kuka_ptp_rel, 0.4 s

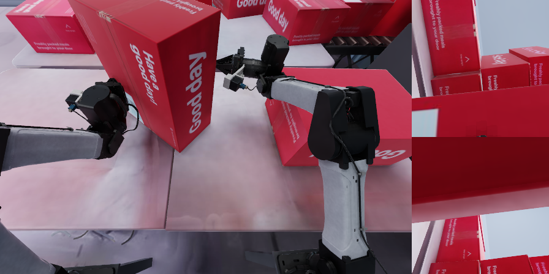R joints 8 140 109 32 -69 -84, 571 -72 224, 22 97 1, 9 -3 100, 0. L joints -15 112 55 57 -30 -84, 528 256 192, 97 26 0, 3 -11 99, 0. Camera 69 -4 555, 54 -6 -84, -6 -100 3

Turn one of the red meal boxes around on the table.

L: PTP_REL {A1 1.18, A2 0.51, A3 0.18, A4 0.31, A5 -3.22, A6 -0.11}
